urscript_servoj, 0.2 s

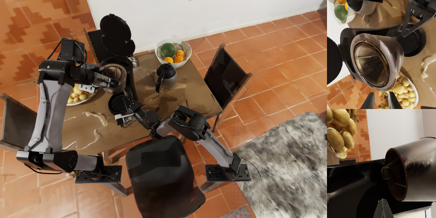R joints 60 140 74 84 14 -96, 334 193 152, 68 68 28, -21 -19 96, 0. L joints -6 77 101 -77 8 99, 303 261 330, 57 -18 -80, -76 24 -60, 21. Camera -186 19 885, 53 -2 -85, -1 -100 2
servoj([1.0559, 2.4456, 1.2984, 1.4602, 0.2430, -1.6706]) # right
rq_move(255) # right
servoj([-0.1006, 1.3397, 1.7657, -1.3470, 0.1343, 1.7291]) # left
rq_move(198) # left

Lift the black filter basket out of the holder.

servoj([1.0444, 2.4616, 1.3268, 1.4711, 0.2328, -1.6691]) # right
rq_move(254) # right
rq_move(196) # left
